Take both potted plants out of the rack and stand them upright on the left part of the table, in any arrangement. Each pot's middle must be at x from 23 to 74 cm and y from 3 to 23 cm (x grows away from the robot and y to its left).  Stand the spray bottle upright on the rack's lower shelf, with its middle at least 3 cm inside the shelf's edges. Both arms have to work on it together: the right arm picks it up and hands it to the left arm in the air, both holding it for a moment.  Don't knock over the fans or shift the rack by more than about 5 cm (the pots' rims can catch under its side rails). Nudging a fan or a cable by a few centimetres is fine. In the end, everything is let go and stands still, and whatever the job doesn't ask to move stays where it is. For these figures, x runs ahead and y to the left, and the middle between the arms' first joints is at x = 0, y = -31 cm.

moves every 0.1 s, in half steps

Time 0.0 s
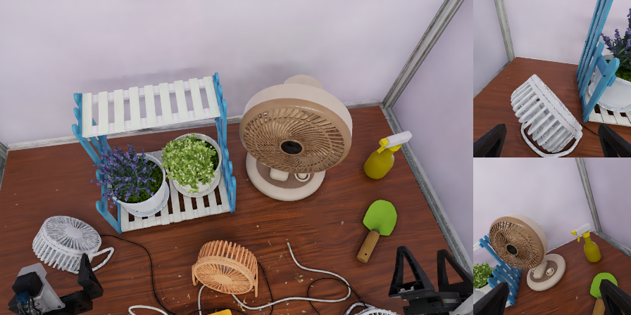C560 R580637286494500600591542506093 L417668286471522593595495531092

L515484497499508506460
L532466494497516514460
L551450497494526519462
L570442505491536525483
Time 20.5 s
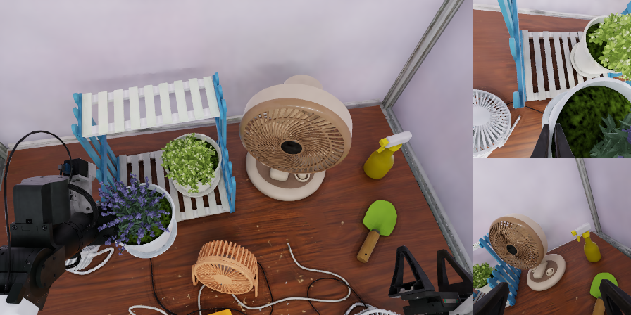C560 R580638286494500600591542506093 L442653307510579561598481508006

L460434428509462496495
L458440427511462496495
L453438426511460496495
L448440427513460496495
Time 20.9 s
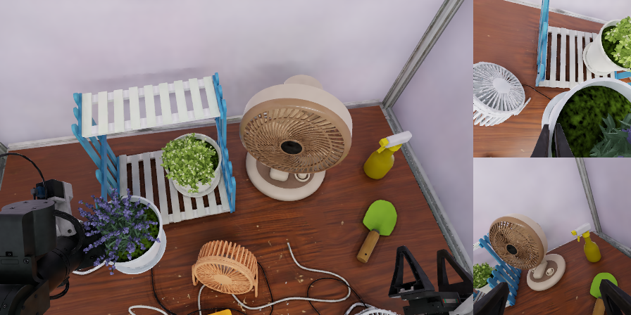C560 R580638286494500600591542506093 L437649296500579561595481524006

L445442423511460496495
L440444420511460498495
L435444421511460498495
L437448421511460498495
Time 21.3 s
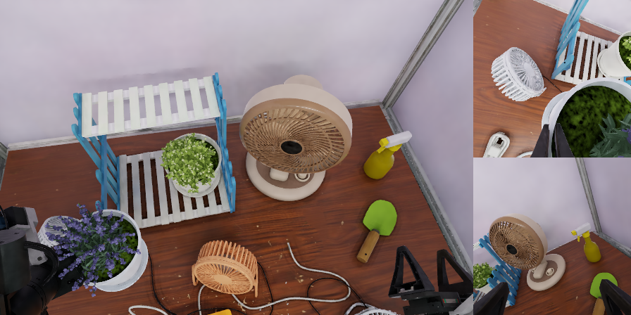C560 R580638286494500600591542506093 L429644284489578561590481540006

L452456440511470498495
L452460440508470499495
L449464436508468499495
L438462426508462499495
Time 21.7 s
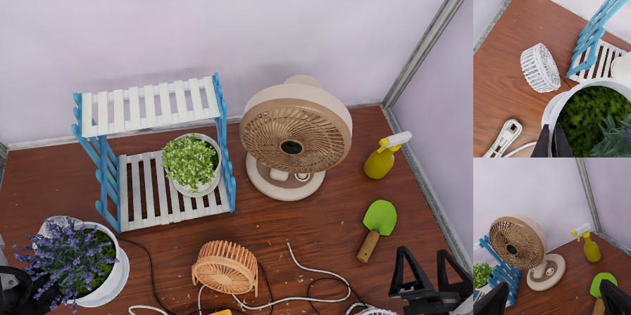C560 R580638286494500600591542506093 L422642275481578559583481553006

L452464440510470500495
L450468442510470500495
L446478441510466500495
L442482439508464499495
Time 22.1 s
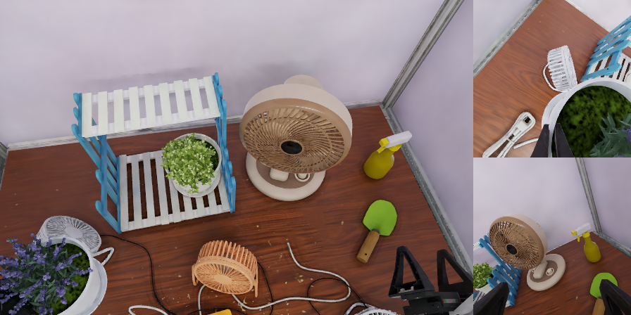C560 R580638286494500600591542506093 L414642266472578555574481565006

L438488438510460502495
L434494441512458502495
L442496451511464504495
L438502460511462504495
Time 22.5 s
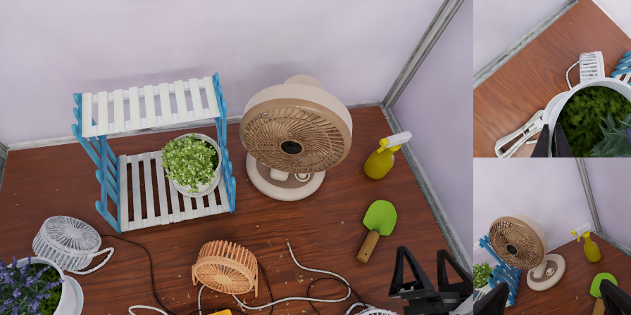C560 R580638286494500600591542506093 L406645258463579548561482577006

L436506470513460506495
L439502477515464507495
L436508482517462509495
L433508488519460510495
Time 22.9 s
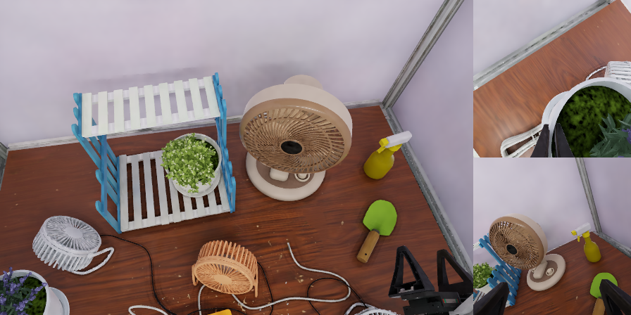C560 R580638286494500600591541506093 L398654251456581538546484588006

L434506492520462512495
L432514494518462511495
L431522498518462511495
L435522498516464511495
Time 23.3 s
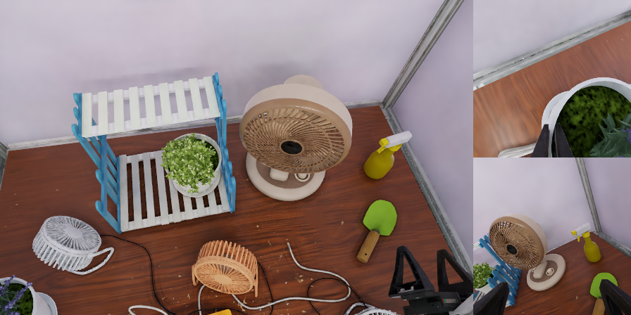C560 R580638286494500600591541506093 L391663248450581530530484594006

L443526502516468513495
L448520505518474513495
L456512508518478513495
L460506509518484513495
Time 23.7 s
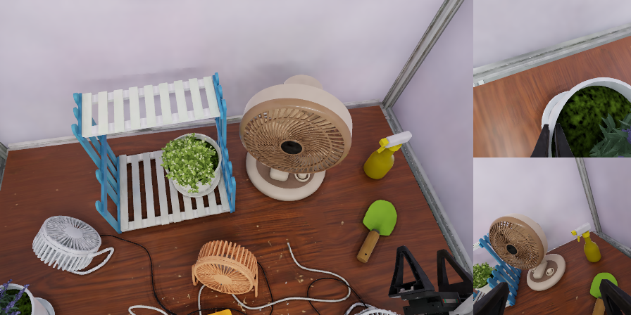C560 R580638286494500600591541506093 L387673247447581524521485597006

L465500512517488515495
L470498511516490515495
L472492511514490513495
L474486511514490513495
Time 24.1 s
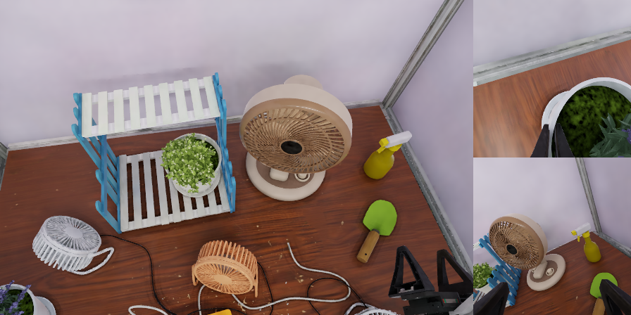C560 R580638286494500600591541506093 L386677247445579526519482597006

L476488508512492510495
L479492504510492510495
L482496501507492507495
L484502499505494507495
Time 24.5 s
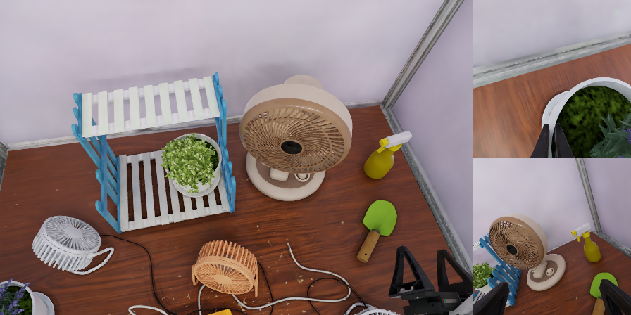C560 R580638286494500600591541506093 L385677248443577528519480596006

L486502497503494505495
L489500494501494504495
L491500492500494502495
L492500490
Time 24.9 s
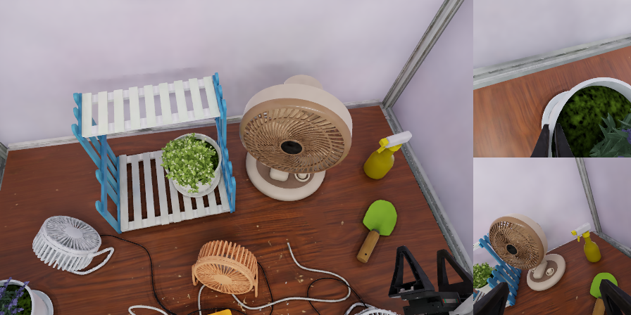C560 R580638286494500600591541506093 L384678249442576529519478596006

L492500490
L491500492
L492500490
L492500490
L492500490
L492500490
L492500490
L492500490
L493500493
L495500493
L497500495
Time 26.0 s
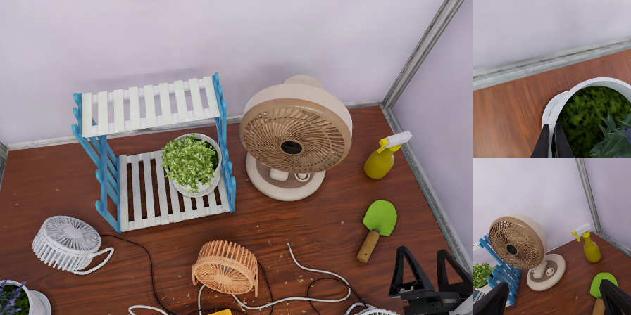C560 R580638286494500600591541506093 L383678249441576528517478596006

L499500496
L499500496
L499500496
L499500496
L499500496
L499500496
L499500496
L499500496
hold
L500500498500500500531
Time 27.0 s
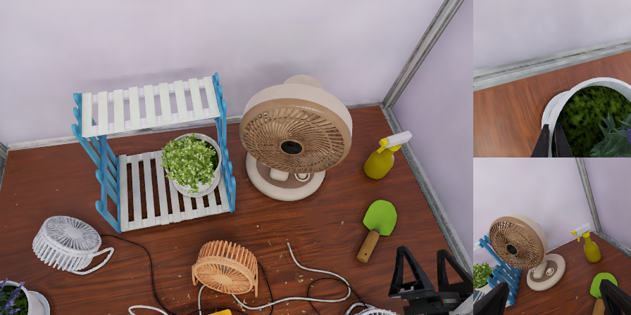C560 R580638286494500600591541506093 L383678248440575527516478596010

L500498498500500500531
L502496498500502500522
L504496501
L508470501
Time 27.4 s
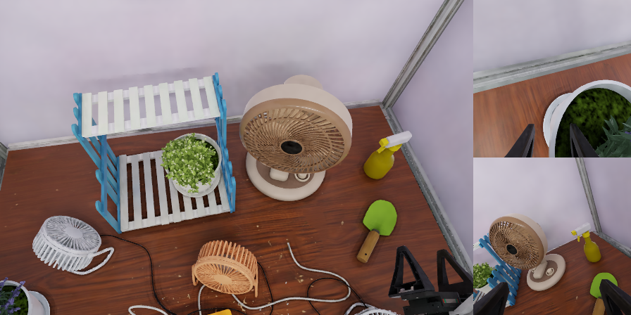C560 R580638286494500600591541506093 L382678248439575526515479597036

L512442500
L514404499
L517378497502506500500
L520376479496518501500
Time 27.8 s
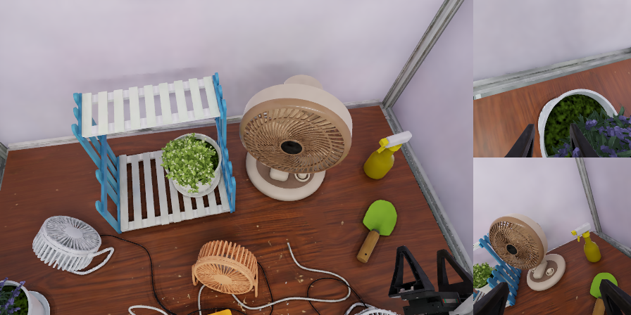C560 R580638286494500600591541506093 L382666248438573528516477596036

L523388464490528500500
L532412459484542501500
L542430471483554503500
L565458500483564503500
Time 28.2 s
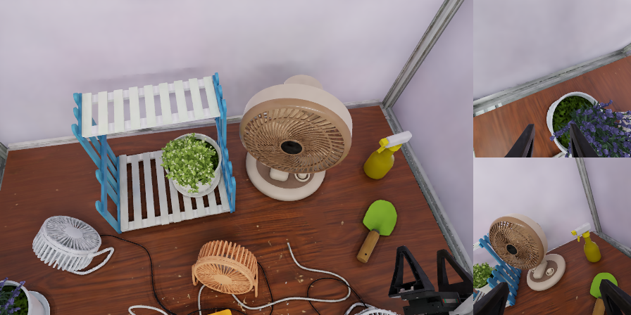C560 R580638286494500600591541506093 L382647242437570532528482594036

L581472523487568504500
L594480544491568504500
L601482557493568505500
L581484547497552504500
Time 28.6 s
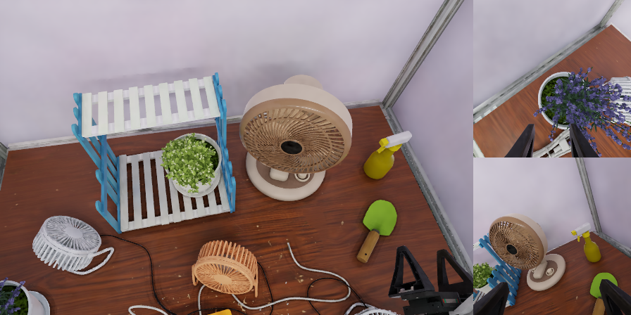C560 R580638286494500600591541506093 L393646248446571545555489583036

L575486546500544502500
L577488547499542504500
L577488547501540504500
L575490546501538504500
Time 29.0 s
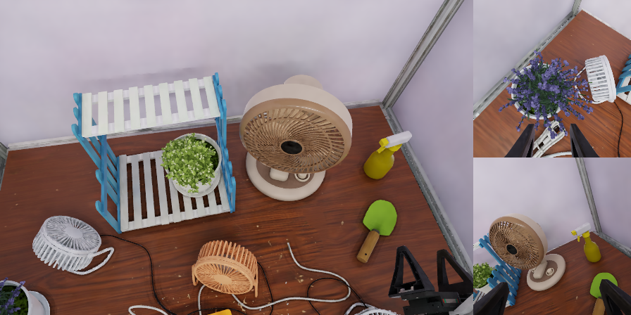C560 R580638286494500600591541506093 L404646255455571554570491570036

L573492548501536506500
L572492550501536504500
L573492554503536505500
L573492556503536505500
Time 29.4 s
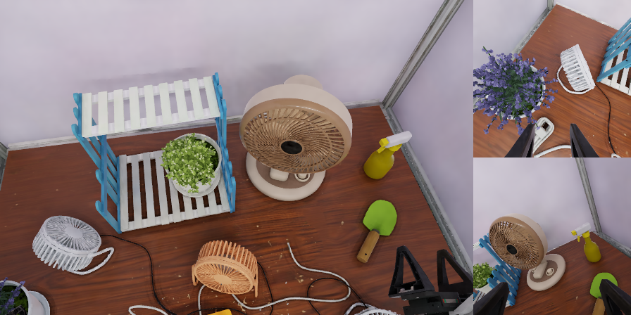C560 R580638286494500600591541506093 L415646261463571560582495557036

L575490558505536505500
L577488559505536505500
L578484561507538505500
L577480559507538505500
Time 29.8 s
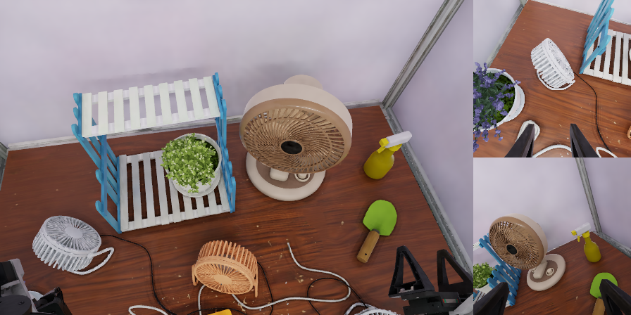C560 R580638286494500600591541506093 L426649270471572563591499542036

L578478561509538506500
L582474564509540506500
L582474562509540504500
L584474562508542503500
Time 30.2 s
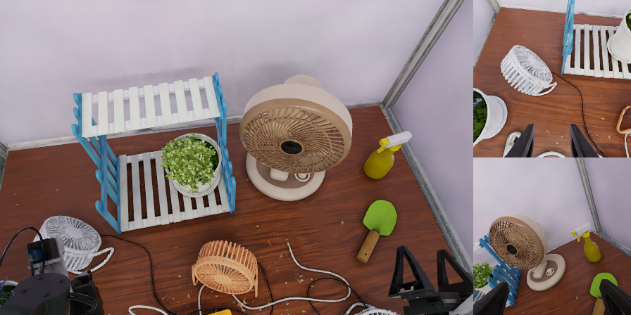C560 R580638286494500600591541506093 L436650278479571567596503527036

L588476563508544503500
L591476559508544501500
L597478560506546501500
L599478561506548501500
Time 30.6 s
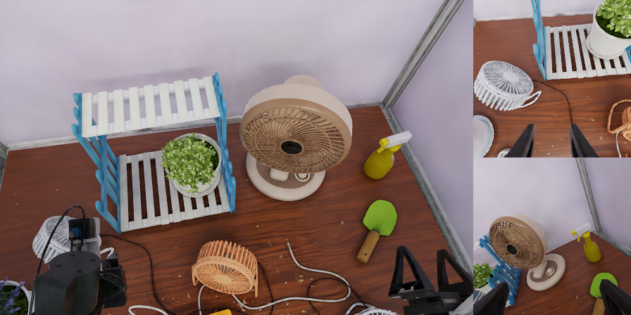C560 R580638286494500600591541506093 L446651286487571569599507511036

L597478559506546499500
L599480559506548499500
L601480557506550499500
L599480557506548499500
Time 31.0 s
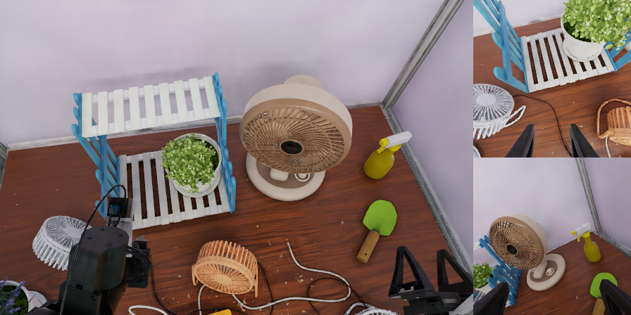C560 R580638286494500600591541506093 L455652294496572569599510496036

L601482559506550499500
L601484561506550499500
L597486559506550499500
L597490560506550499500
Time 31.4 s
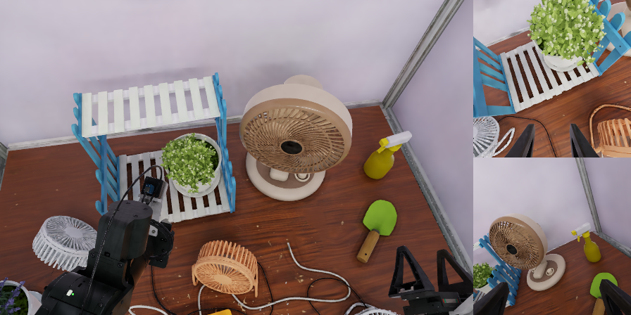C560 R580638286494500600591541506093 L466653305506572569596513477036

L594492562508552499500
L592492564508550499500
L590496565508552499500
L587498569510552500500
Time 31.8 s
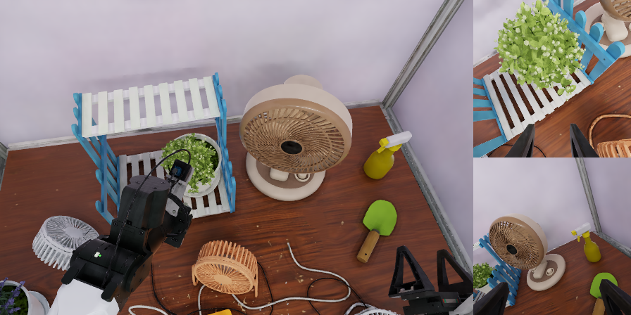C560 R580638286494500600591541506093 L474657315516573567590517461036

L583498568510550500500
L574502564510548500500
L563500556509544498500
L556496547509538496500
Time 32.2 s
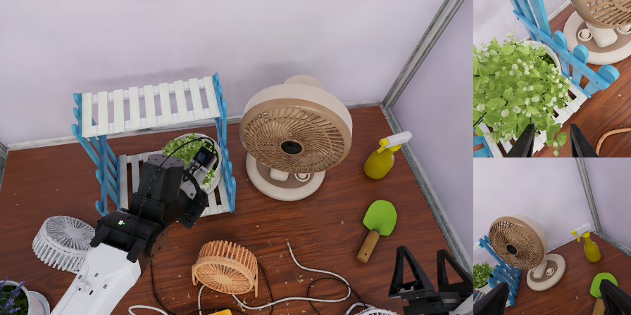C560 R580638286494500600591541506093 L482661325524572565582520446036

L548492539509534496500
L540488528507528495500
L536488523507526495500
L533488518507524493500
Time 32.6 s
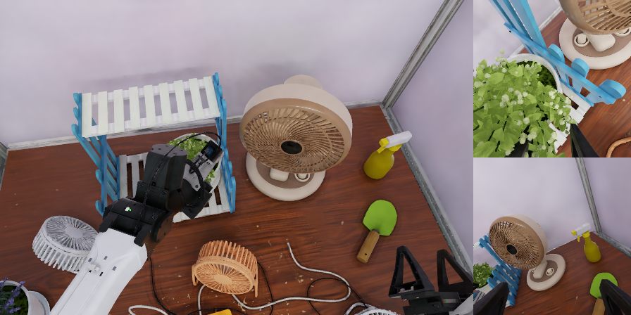C560 R580638286494500600591541506093 L484662330528572564577522441036

L533492518505522493500
L531494518505520493500
L533490520505520493500
L533490518505520493500
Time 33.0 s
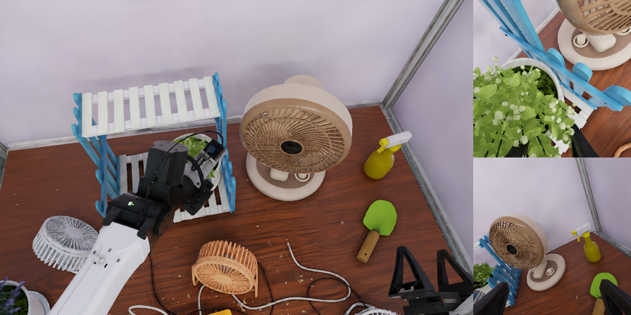C560 R580638286494500600591541506093 L485663333530571563575523438036

L532488516505520493500
L529488509503518492500
L528488505503516492500
L526486501501514492500
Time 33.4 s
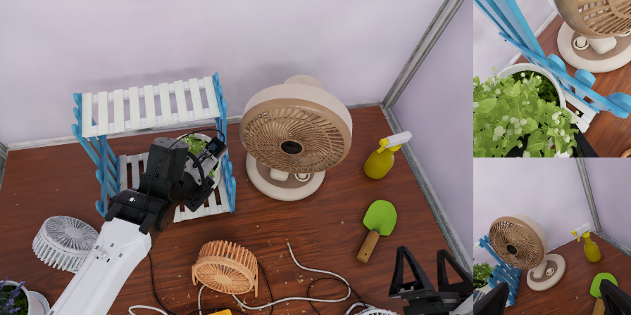C560 R580638286494500600591541506093 L486663334531571563573524437036

L526486501501514492500
L526486501501514492500
L527488499501514492500
L525492498499514492500
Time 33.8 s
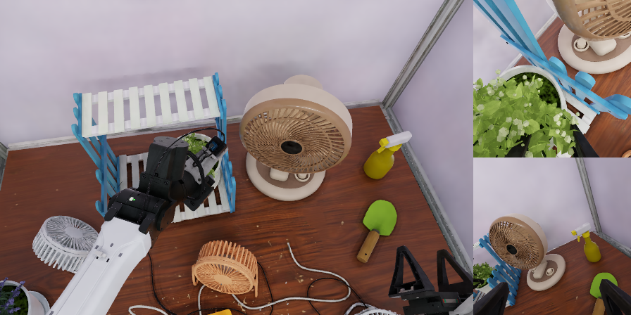C560 R580638286494500600591541506093 L486663335531570564573525437036

L525492498499512492500
L525492498499512492500
L525492498499512492500
L525492498499512492500
L525492498501512492500
L521492496499512494500
L517494497501510496500
